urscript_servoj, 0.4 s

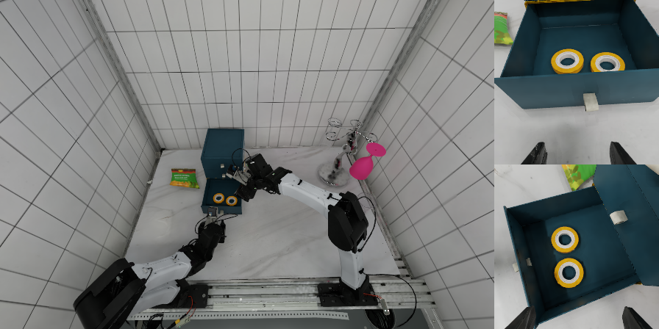R joints 42 117 97 -31 -13 -21, 378 88 147, 32 58 -75, 91 -41 7, 73. L joints -41 65 9 19 -31 -19, 261 191 60, 86 -7 -51, -9 -100 -2, 52. Camera -107 55 875, 64 0 -76, -1 -100 -1
servoj([0.7282, 2.0362, 1.6995, -0.5380, -0.2184, -0.3635]) # right
rq_move(52) # right
servoj([-0.7101, 1.1285, 0.1585, 0.3345, -0.5370, -0.3319]) # left
rq_move(110) # left

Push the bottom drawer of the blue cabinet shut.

servoj([0.6980, 1.7940, 1.3181, -0.5068, -0.0032, -0.0043]) # right
rq_move(37) # right
servoj([-0.7874, 1.5311, 0.1355, 0.9251, -0.6771, -0.3348]) # left
rq_move(123) # left
